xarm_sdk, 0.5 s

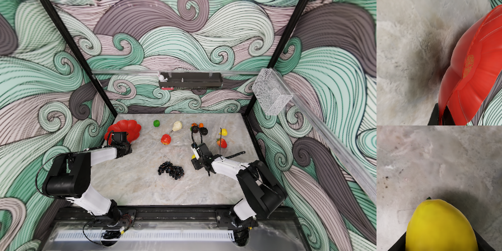R 304 -124 27, 46 23 -86, 50 -87 3, 63. L 402 362 45, 60 30 -74, 66 33 67, 5. Camera -58 -62 799, 65 0 -76, 0 -100 0
right.set_servo_cartesian([303.8, -123.9, 27.3, 177.9, -31.1, 31.1])
right.set_gripper_position(573)
left.set_servo_cartesian([402.1, 362.5, 44.8, 138.0, 0.2, 116.4])
left.set_gripper_position(48)

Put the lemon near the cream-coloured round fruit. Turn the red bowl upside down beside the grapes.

right.set_servo_cartesian([359.6, -79.1, 57.1, 177.8, -32.0, 36.2])
right.set_gripper_position(537)
left.set_servo_cartesian([386.5, 353.5, 85.8, 137.9, -0.1, 100.2])
left.set_gripper_position(0)
